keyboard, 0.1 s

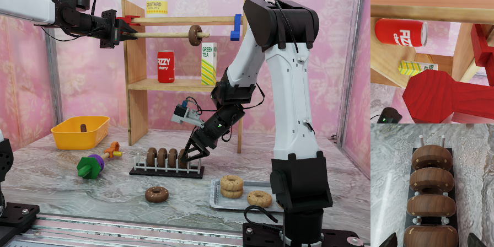R 4 299 826, -70 71 9, 13 0 99, 70. L -155 -20 970, 75 16 65, 9 -99 15, 13. Camera 358, 0 25 97, 100 0 0

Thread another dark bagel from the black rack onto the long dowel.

R> a1 f1 x1 L> x13
